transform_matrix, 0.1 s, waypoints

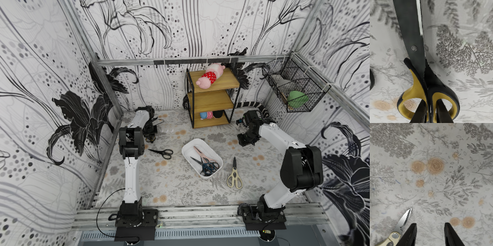R 349 -282 117, 25 -1 -97, 26 -96 8, 37. L 459 293 32, -6 4 -100, 19 -98 -5, 10. Camera -128 55 874, 65 0 -76, -2 -100 -3
right matrix: 0.933 0.260 0.250 0.349 0.271 -0.963 -0.009 -0.282 0.238 0.076 -0.968 0.117; gripper: 0.037
left matrix: 0.980 0.191 -0.060 0.459 0.194 -0.980 0.043 0.293 -0.050 -0.054 -0.997 0.032; gripper: 0.010

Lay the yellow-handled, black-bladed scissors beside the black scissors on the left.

right matrix: 0.934 0.259 0.247 0.349 0.269 -0.963 -0.007 -0.282 0.236 0.073 -0.969 0.118; gripper: 0.036
left matrix: 0.980 0.191 -0.063 0.459 0.194 -0.980 0.048 0.300 -0.053 -0.059 -0.997 0.018; gripper: 0.000
